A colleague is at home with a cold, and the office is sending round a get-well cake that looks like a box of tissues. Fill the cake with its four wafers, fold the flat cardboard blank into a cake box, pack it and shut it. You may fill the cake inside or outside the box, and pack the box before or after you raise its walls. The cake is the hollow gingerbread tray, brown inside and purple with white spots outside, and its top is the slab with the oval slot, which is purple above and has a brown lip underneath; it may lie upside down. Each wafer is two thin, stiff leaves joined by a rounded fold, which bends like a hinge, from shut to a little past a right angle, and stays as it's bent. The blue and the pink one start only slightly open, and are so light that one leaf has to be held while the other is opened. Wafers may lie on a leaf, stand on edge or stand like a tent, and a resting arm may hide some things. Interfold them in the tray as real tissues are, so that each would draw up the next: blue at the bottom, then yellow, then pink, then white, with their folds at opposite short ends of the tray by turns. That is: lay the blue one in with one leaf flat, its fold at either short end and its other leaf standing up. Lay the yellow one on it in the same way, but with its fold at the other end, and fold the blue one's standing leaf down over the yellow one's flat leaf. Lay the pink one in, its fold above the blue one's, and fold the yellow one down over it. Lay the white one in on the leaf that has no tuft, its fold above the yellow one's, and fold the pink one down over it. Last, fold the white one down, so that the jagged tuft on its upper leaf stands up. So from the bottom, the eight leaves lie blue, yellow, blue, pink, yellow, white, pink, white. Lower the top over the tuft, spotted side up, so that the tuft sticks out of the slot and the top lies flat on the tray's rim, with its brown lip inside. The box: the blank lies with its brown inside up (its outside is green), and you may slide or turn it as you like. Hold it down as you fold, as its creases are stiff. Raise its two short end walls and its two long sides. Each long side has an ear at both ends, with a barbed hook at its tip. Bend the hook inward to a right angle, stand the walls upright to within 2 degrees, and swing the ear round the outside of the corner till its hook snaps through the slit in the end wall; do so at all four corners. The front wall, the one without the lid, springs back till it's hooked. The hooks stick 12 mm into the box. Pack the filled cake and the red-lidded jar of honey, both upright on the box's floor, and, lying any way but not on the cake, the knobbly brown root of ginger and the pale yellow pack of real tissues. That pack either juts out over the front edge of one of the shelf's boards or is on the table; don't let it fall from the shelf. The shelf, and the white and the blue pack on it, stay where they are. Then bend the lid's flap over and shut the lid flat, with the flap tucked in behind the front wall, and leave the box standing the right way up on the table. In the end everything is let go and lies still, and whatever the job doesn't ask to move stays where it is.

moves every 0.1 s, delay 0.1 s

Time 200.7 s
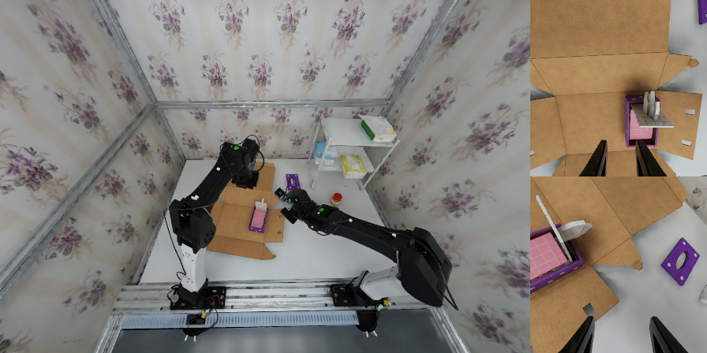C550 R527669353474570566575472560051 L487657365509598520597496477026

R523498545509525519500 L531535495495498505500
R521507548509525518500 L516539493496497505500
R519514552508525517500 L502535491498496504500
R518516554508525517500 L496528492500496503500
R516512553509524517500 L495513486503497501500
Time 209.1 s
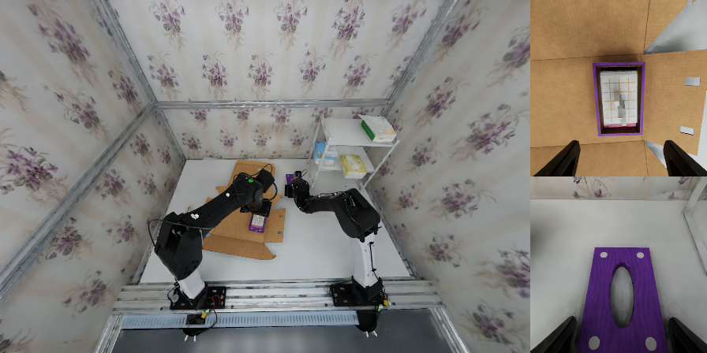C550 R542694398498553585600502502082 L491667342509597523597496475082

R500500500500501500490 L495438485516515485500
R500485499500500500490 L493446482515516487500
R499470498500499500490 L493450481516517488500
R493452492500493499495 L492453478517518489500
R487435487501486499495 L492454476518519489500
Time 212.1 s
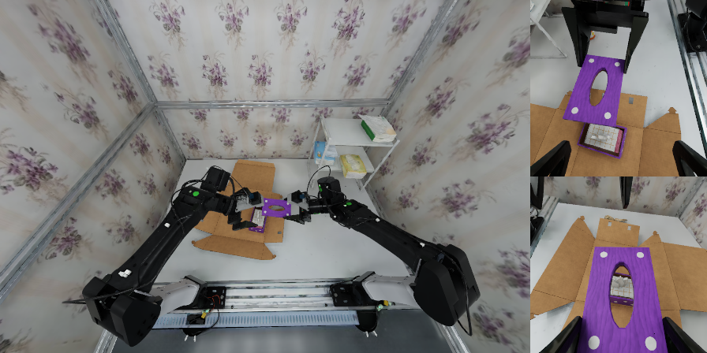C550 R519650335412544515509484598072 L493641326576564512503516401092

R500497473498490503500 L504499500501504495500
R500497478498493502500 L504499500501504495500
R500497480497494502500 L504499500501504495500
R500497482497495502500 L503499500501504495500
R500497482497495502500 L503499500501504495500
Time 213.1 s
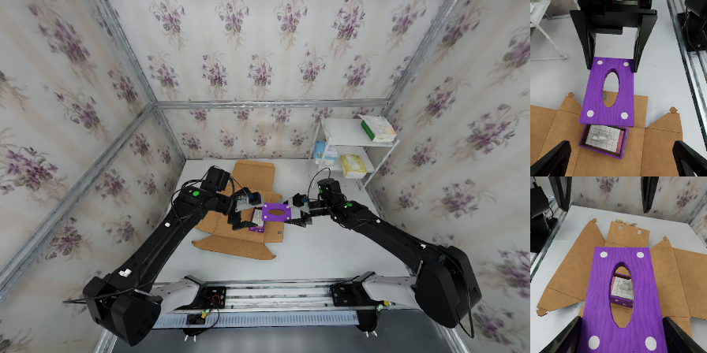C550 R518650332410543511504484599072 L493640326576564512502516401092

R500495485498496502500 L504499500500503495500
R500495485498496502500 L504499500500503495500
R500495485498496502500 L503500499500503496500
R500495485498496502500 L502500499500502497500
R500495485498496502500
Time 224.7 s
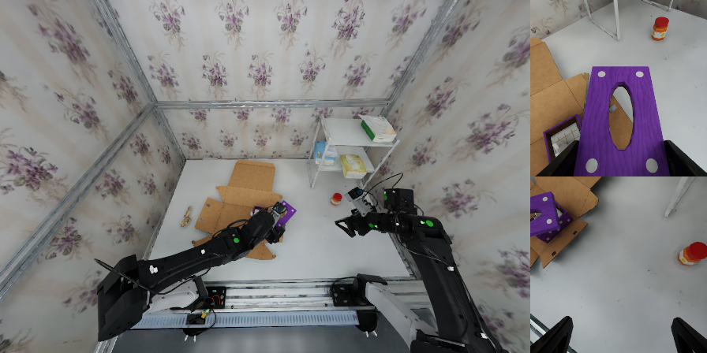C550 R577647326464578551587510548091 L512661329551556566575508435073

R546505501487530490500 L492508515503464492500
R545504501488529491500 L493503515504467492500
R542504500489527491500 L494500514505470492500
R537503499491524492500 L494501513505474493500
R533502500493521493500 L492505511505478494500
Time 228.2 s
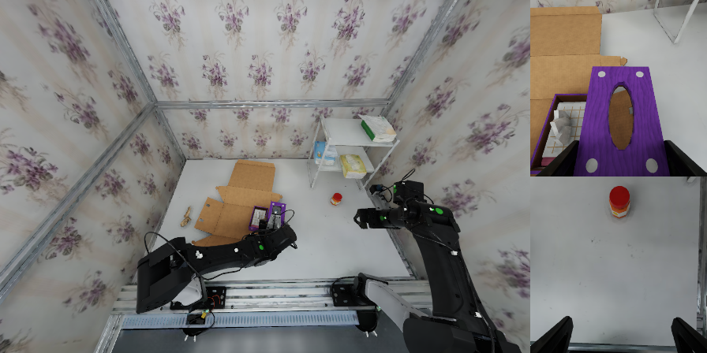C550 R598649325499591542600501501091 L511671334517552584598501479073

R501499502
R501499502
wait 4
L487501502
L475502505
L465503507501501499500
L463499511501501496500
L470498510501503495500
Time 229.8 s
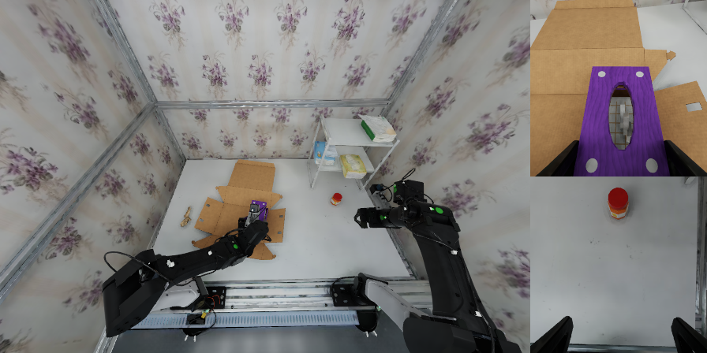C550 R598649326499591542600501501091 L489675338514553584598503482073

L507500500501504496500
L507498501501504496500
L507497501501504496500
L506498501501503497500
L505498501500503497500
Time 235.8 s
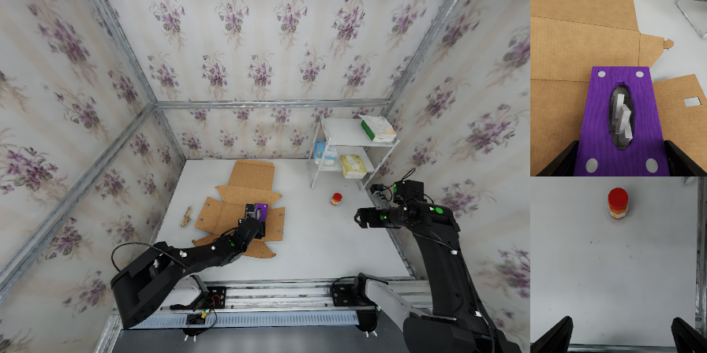C550 R598649326499591542600501501091 L491684341527556578596483479073

L494508502501500507500
L495509500502500508500
L495510499502500509500
L495510498503500509500
L493511498503499510500
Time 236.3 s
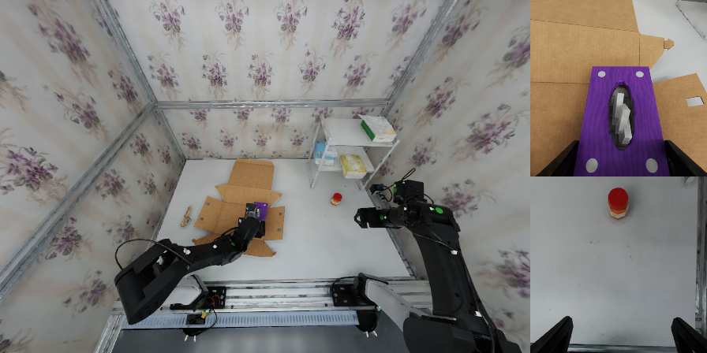C550 R598649326499591542600501501091 L490684342526554580597486478073

L493511498503499510500
L493511498503499510500
L493512497503499510500
L494512496503499510500
L495512495501499509500
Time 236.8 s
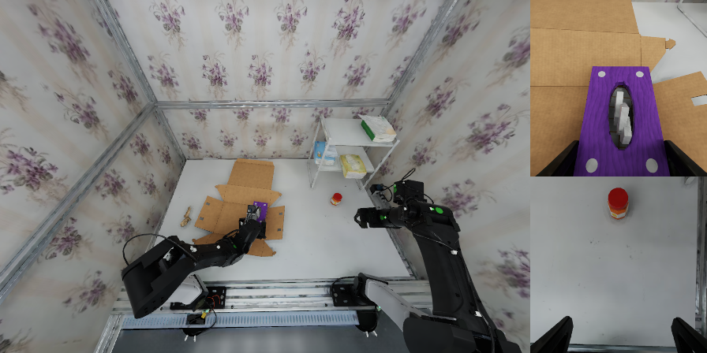C550 R598649326499591542600501501091 L490685343523550583597492478073

L496511493500499508500
L497511491498498507500
L497510489498498506500
L498510488497498506500
L499510488497498505500
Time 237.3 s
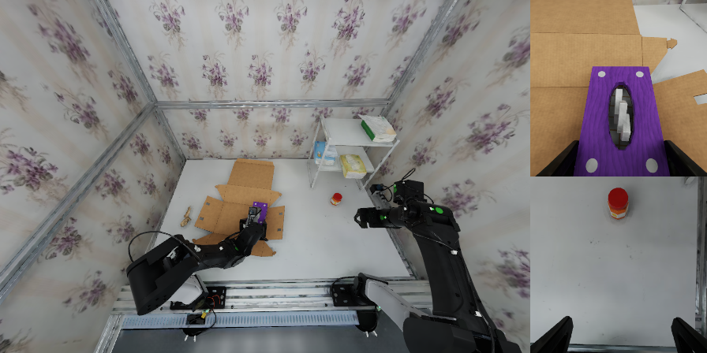C550 R598649326499591542600501501091 L490685342519548585598496480073

L500509488496498504500
L501509488496498504500
L500509490496499504500
L500509492496500504500
L500509493496500504500
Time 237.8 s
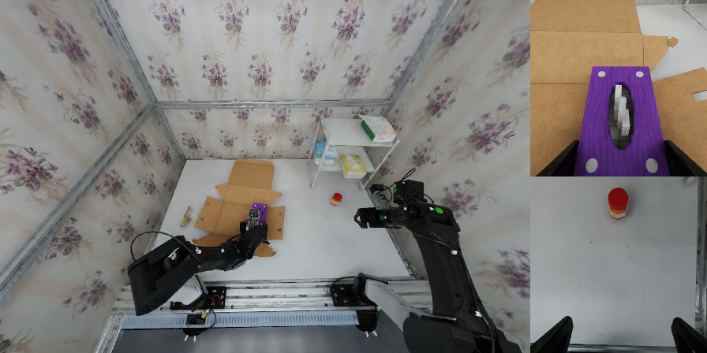C550 R598649326499591542600501500091 L490686340516548586599497483073

L500509493496501504500
L500509493496501504500
L500509493496501504500
L500509493496501504500
L500509493496501504500
L500509493496501504500
L500509493496501504500
L499509494496501504500
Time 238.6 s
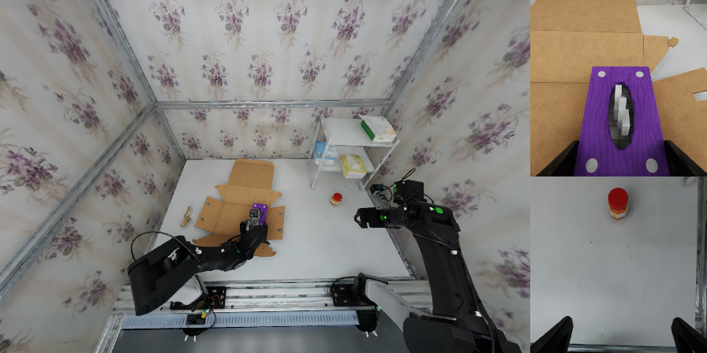C550 R598649326499591542600501501091 L491686340516548586599497484073

L499508495496501503500
L498508496497501503500
L498508496497501502500
L498508496497501502500
L498508496497501502500
L498508496497501502500
L498508496497501502500
L498508496497501502500
L498508496497501502500
L499507496497501502500
L499506496497501502500
L499506497497501502500
L499506497498501502500
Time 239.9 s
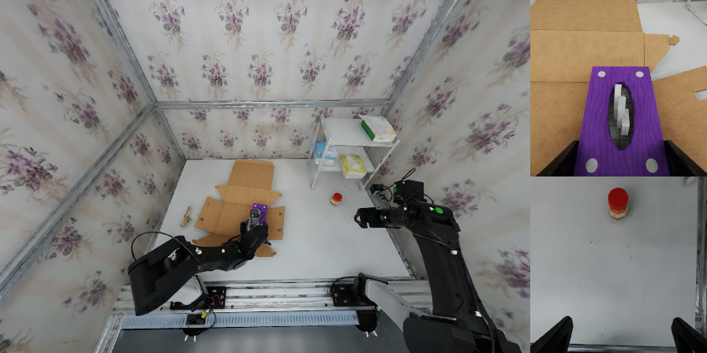C550 R598649326499591542600501500091 L491686340515549586599498484073

L499506496
L499506496
L499506496
L499506497
L499506497
L499506497
L499506497
L499506497498501501520
L499506497498501501520
L497506497498500502513
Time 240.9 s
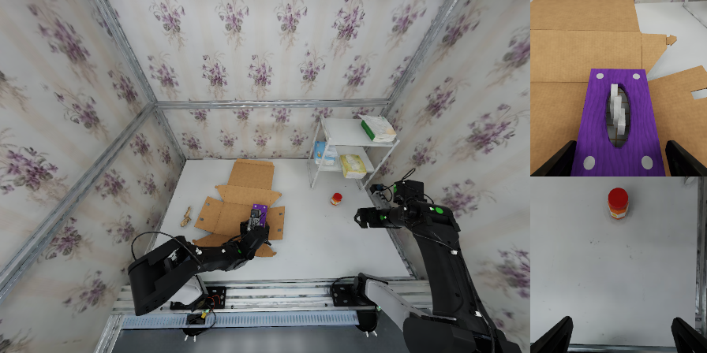C550 R598649326499591542600501500091 L491689337516553583598500481092

L498494504502498499500
L503483510506498496500
L504480512508497495500
L505478513508497495500
L504478513508497495500
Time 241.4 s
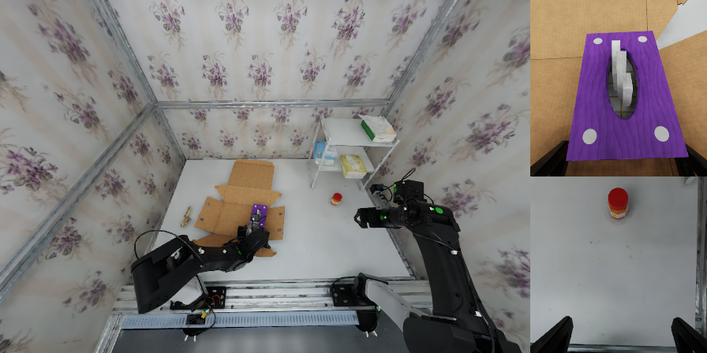C550 R598649326499591542600501500091 L489693335514558580598503480092

L504466512509497495500
L505452513509497494500
L506441510510497493500
L507434508511497492500
L504443504509497494500
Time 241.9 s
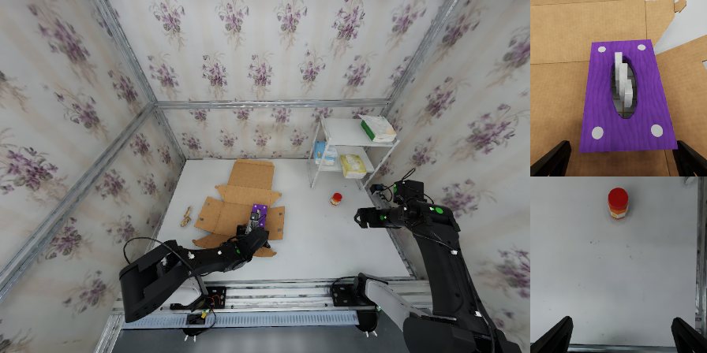C550 R598649326499591542600501500091 L490686334516558580598502479092

L499453502508496496500
L497461505508495497500
L498463508509495496500
L500465512510495495500
L502465514511495494500
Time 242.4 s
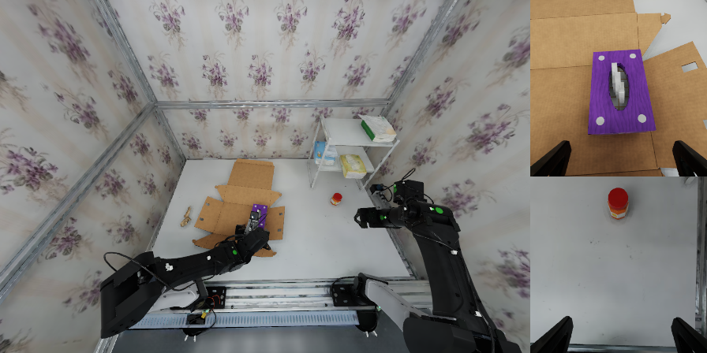C550 R598649326499591542600501500091 L488682330515561578597504478092

L504464516512495493500
L505463516512495492500
L505463517513495492500
L505463517513495492500
L506463517513495492500
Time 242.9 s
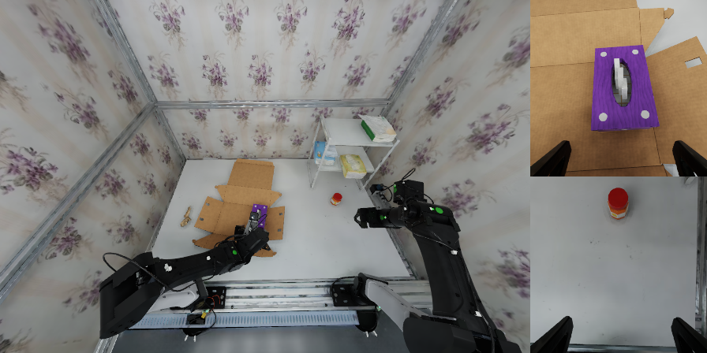C550 R598649326499591542600501500091 L488682330514562577597505478092

L506463517513495491500
L506463517512495491500
L505463517512495491500
L506463517513495492500
L506463517513495492500
L506463517513495492500
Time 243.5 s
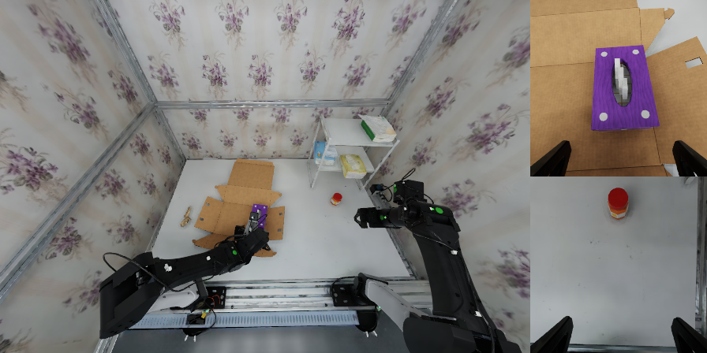C550 R598649326499591542600501500091 L488682329514562577598505478092

L500500500500500500500
hold
L501498501
L502489507504499497500
L504484510507498495500
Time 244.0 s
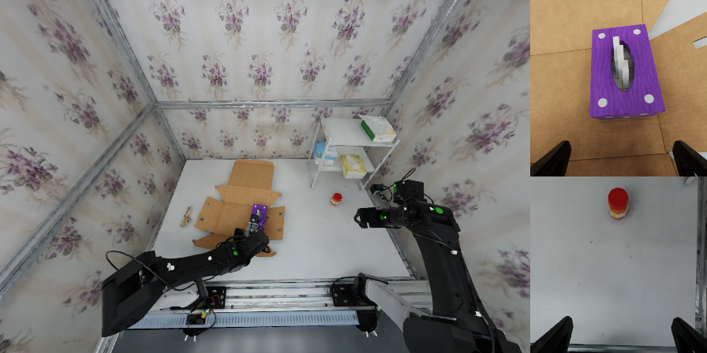C550 R598649326499591542600501500091 L487686327513567573597508476092

L505482512508498495500
L505481512508498495500
L505481512508498495500
L505481512508498495500
L505471512508498495495
L504461511508498495495
L505451511509498494490
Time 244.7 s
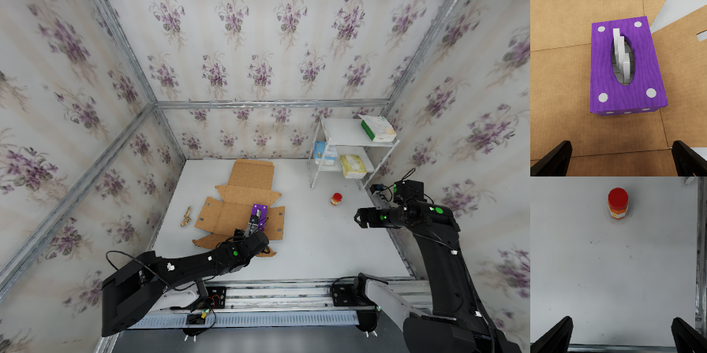C550 R598649326499591542600501500091 L486687326511569572597509476089

L507441513510497492490
L503441513509497492490
L496445512507497494491
L479453515502497495494
L464458519498496496500
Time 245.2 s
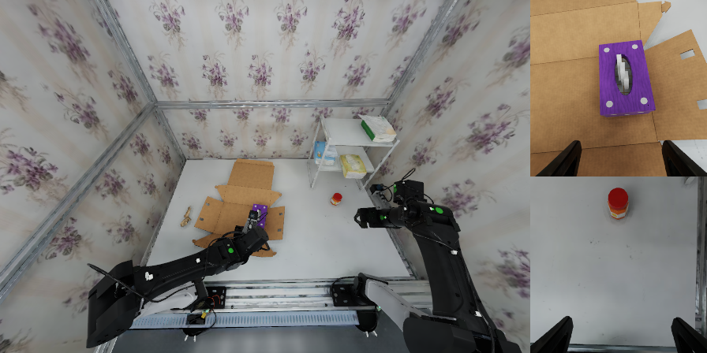C550 R598649326499591542600501500091 L485676325513569572597507476072

L451466522494497498500
L448472521492500499500
L448478520491503499500
L450480519491505500500
L449479521491507500500
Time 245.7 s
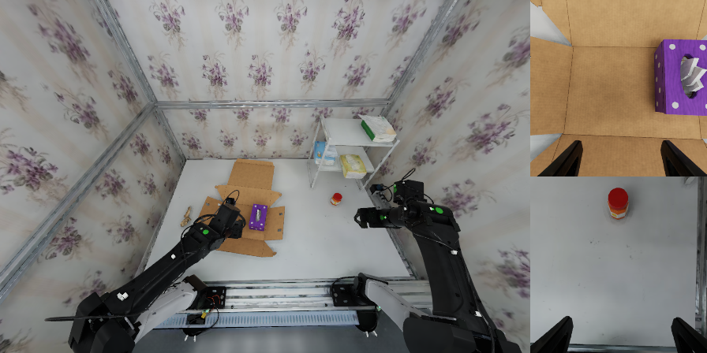C550 R598649326499591542600501500091 L459672331505583555599501489071

L448479523491508500500
L443482525491508501500
L441483525491509502500
L438485525491510503500
L435486526491510503500
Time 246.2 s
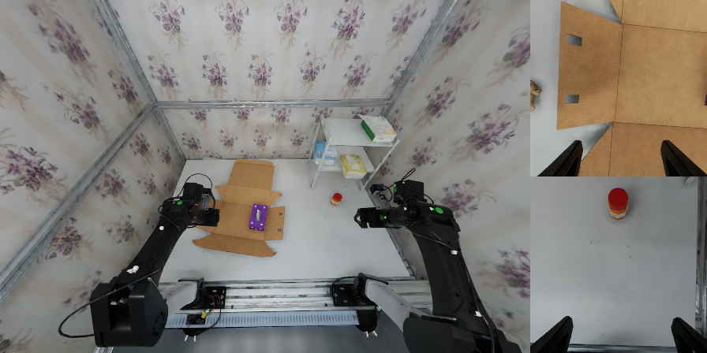C550 R598649326499591542600501500091 L435672336507595531600495493071

L436493524491509504500
L438499522492508505500
L446504519494508506500
L451506518495507506500
L458505517498506507500
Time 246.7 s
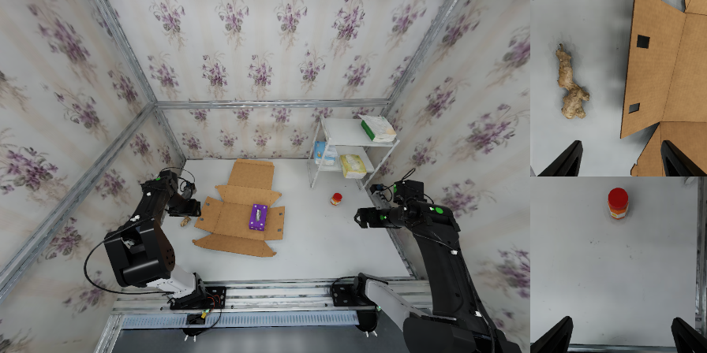C550 R598649326499591542600501500091 L415677342511599510599490491071

L461504516500505508500
L467500514502504508500
L471496513504503508500
L475492513505503508500
L478490512506503508500
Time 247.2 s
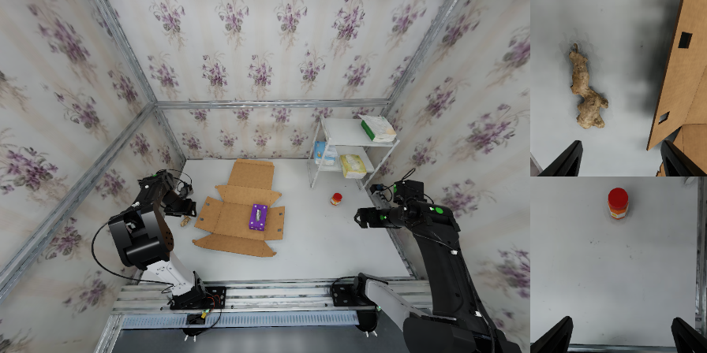C550 R598649326499591542600501500091 L410682343511599503599489490071

L479489512507502508500
L480490511507502508500
L480490511507502508500
L480490511507502508500
L480490511507502508500
L480490511507501508500
L480490511507501508500
L482490512506501508500
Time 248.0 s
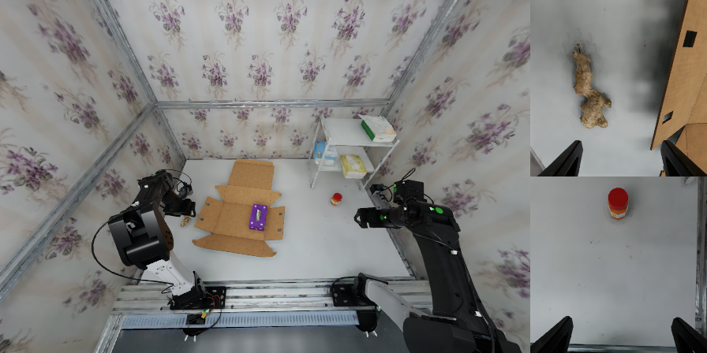C550 R598649326499591542600501500091 L409681343511599503599490489071

L484490512506502507500
L485489512507502507500
L486490511506501506500
L487491511506501506500
L487491511506501506500
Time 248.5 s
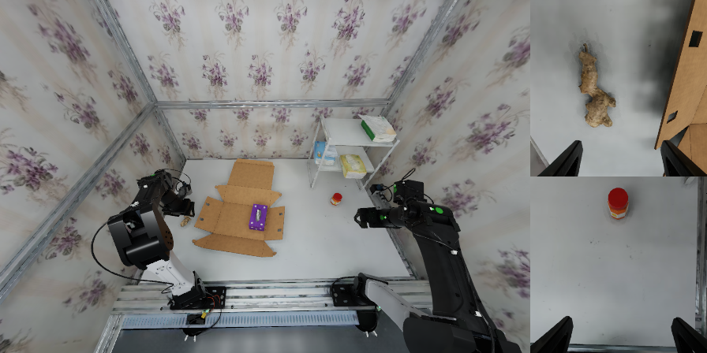C550 R598649326499591542600501500091 L408681344509600504599491489071

L487491511506501506500
L487491511506501506500
L487491511506501505500
L489491510506501505500
L491493508505501504500
L494495505504501503500
L495495504503500502500
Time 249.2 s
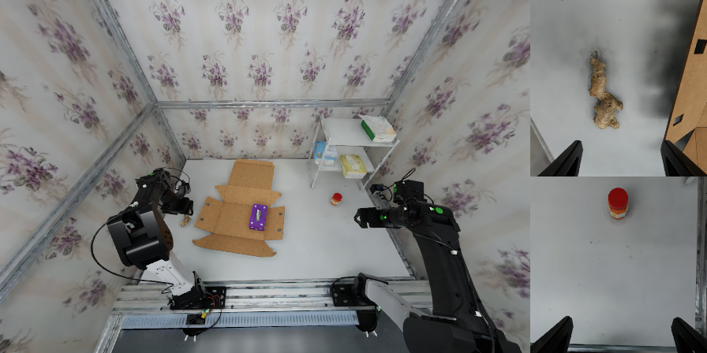C550 R598649326499591542600501500091 L406680345506600506599495488071

L495495504503500502500
L495495503503500502500
L495495503503500502500
L495495503503500502500
L496495503503500502500
L496495503503500502500
L496495503
L497495503
L497495502
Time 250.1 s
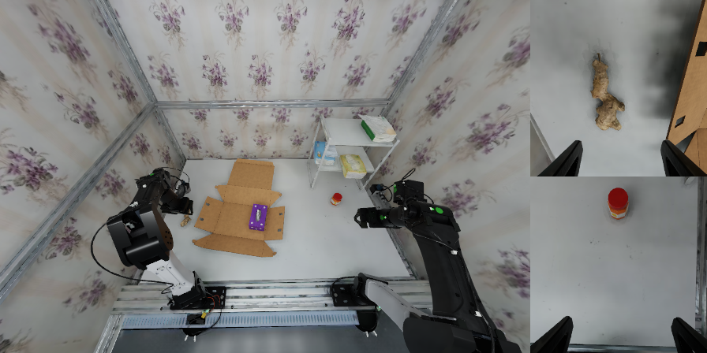C550 R598649326499591542600501500091 L405680346506600507599495488071

L497495502
L497495502
L497495502
L497495502
L497495502
L498495502
L499496501
L499497501
L499497501
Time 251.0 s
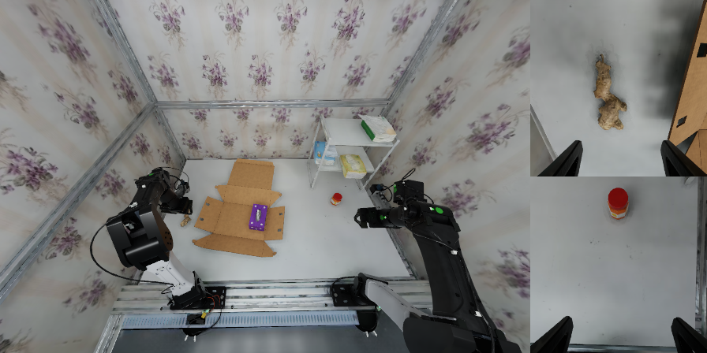C550 R598649326499591542600501500091 L405680346505600508599496488071

L499498500499501502500
L497500498495502504500
L497501497492503505500
L499502497493502504500
L503507495493502501500
L505511494493501499500
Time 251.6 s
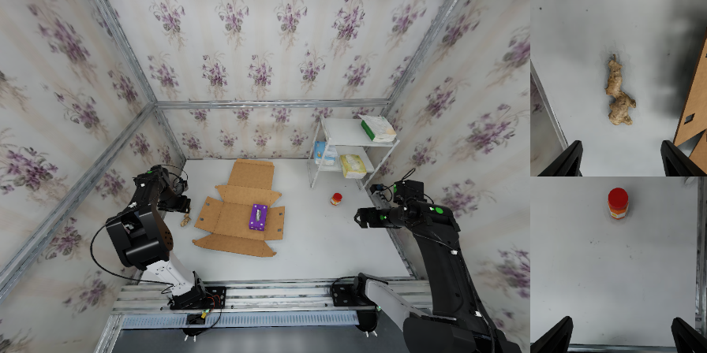C550 R598649326499591542600501500091 L402677347499600507599502487071

L505511495494501499500
L505511496494501498500
L506511496494501498500
L506511496494501498500
L506510497495501498500
L506510497495501498500
L506510497495501498500
L506510497495501498500
L506510497495501498500
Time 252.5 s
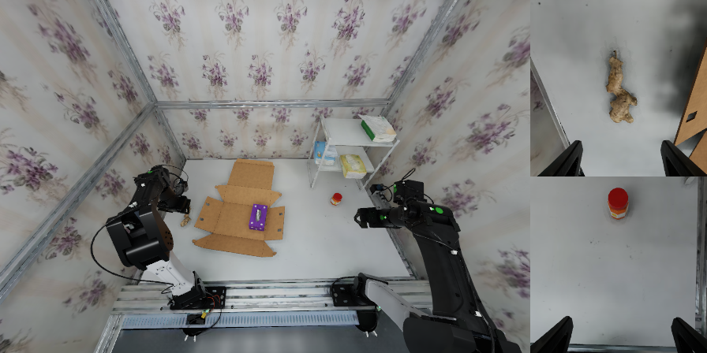C550 R598649326499591542600501500091 L402677346498600506599503487071

L505509497495501498500
L503506498497500499500
L501502499
hold
hold
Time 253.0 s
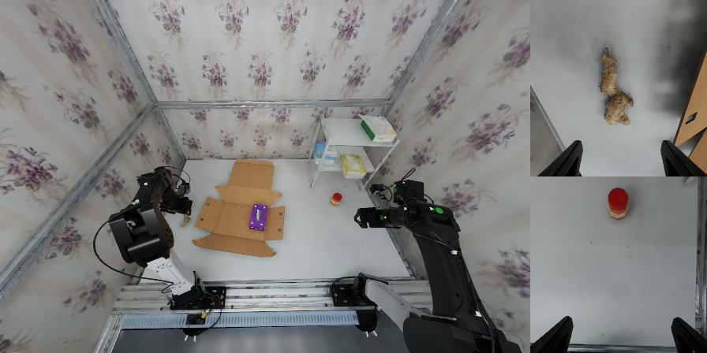C550 R598649326499591542600501500091 L403680345499600502599501486071

L500513500500498500500
L499527500500496500500
L498537500500495500500
L498542500500495500500
L496537504501496500500
L495531506502496501500
L495523506503497501500
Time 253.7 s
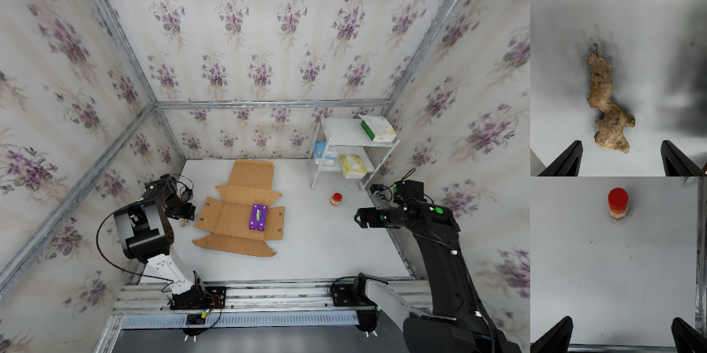C550 R598649326499591542600501500091 L403693344500600499599499488071

L497518504503497501500
L497512502502498501500
L498508501
L498506500
L499506498
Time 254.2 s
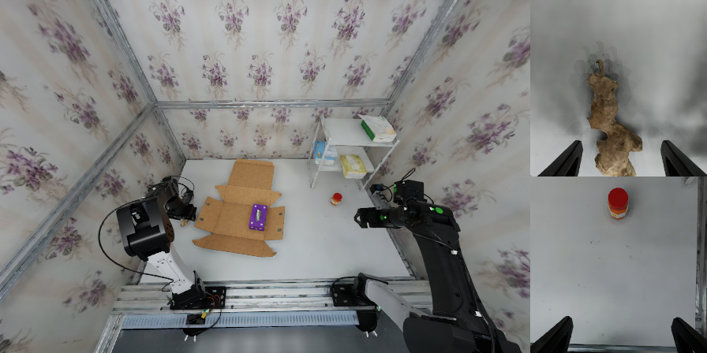C550 R598649326499591542600501500091 L403696346499600502599501488071

L499506497
L499506497
L500506497
L500506497
L500505497
L499504498
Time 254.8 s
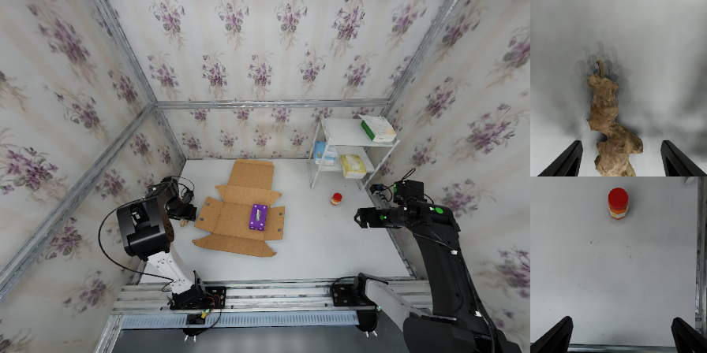C550 R598649326499591542600501500091 L403696346499600502599501488071

L499504498
L500504498
L500504498
L500504498
L500504498
L500504498
L500504498
L499502499
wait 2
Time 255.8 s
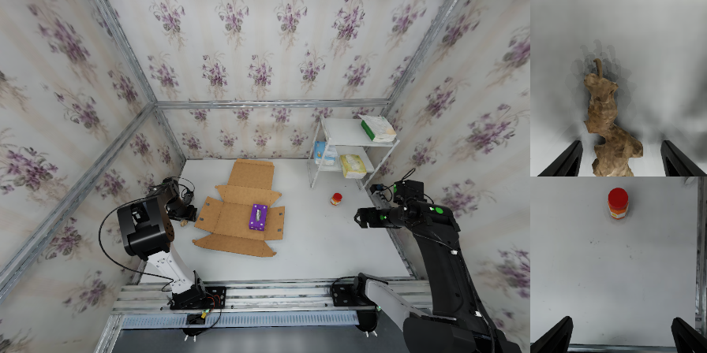C550 R598649326499591542600501500091 L403698345499600501599501489071

L500500500500499500495
L500500500500499500495
L500500500500500500490
L500500500500500500490
L500500500500500500490
L500500500500500500490
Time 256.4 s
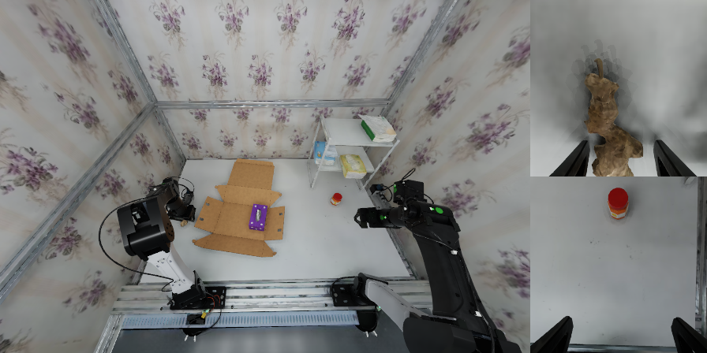C550 R598649326499591542600501500091 L403698345499600501599501490056

L500500500500500500490
L500500500500500500490
L500500500500500500490
L500500500500500500490
L500500500500500500490
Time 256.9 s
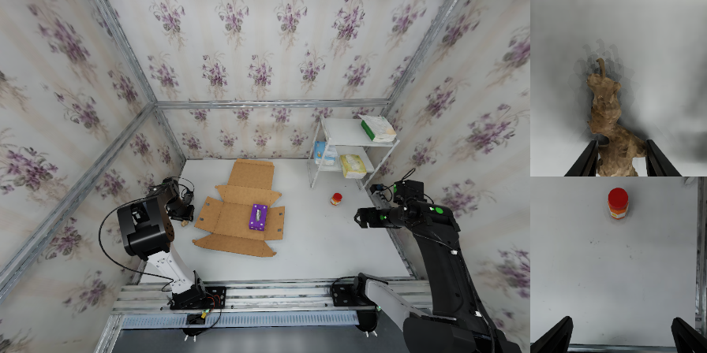C550 R598649326499591542600501500091 L403698345499600501599501490042

L500500500500500500495
L500500500500500500495
L500500500500500500495
L500500500500500500505
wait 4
L500489500
L500479499
L500472499
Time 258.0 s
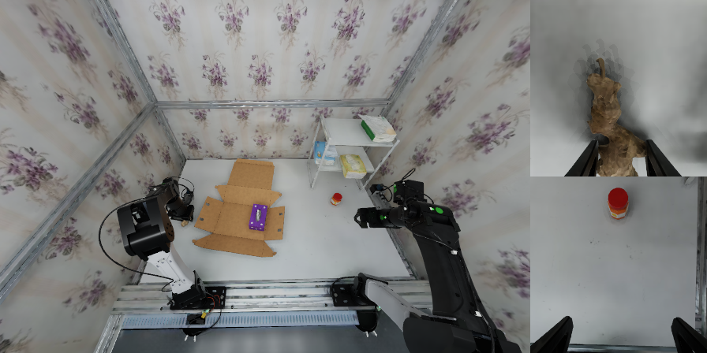C550 R598649326499591542600501500091 L403697345500600500599500490042

L499466501
L499468501
L500471500
L500477499
L500480500
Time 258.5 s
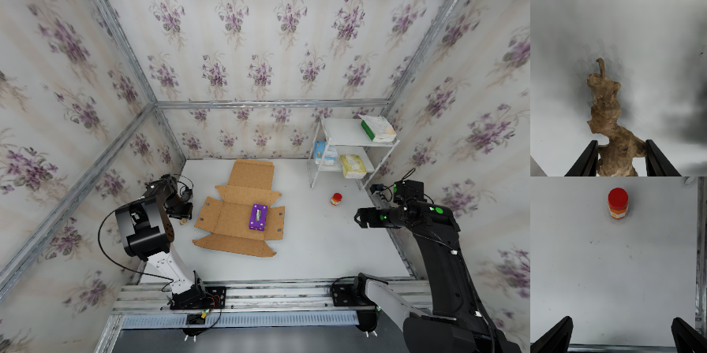C550 R598649326499591542600501500091 L403692345500600499599499490042

L499482502503500501500
L498482503504500501500
L498482504504500501500
L498482504504500501500
L498482504504500501500
L498483504504500501500
